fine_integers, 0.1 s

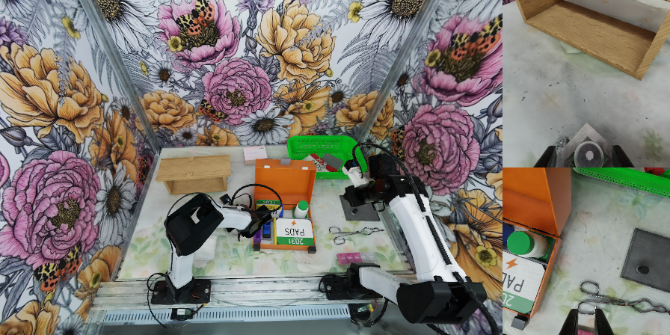R 251 -293 234, 45 12 -88, 26 -97 0, 15. L 294 163 59, 67 55 -50, 63 -77 1, 45. Camera -155 65 881, 65 -2 -76, -2 -100 0
25074,-29290,23433,-29598,-3855,-7374,1479,29437,16307,5932,-23191,-8351,-13482,4472

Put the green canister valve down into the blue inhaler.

25080,-29318,23432,-29604,-3851,-7376,1522,29751,16121,5343,-23161,-8379,-13425,4576
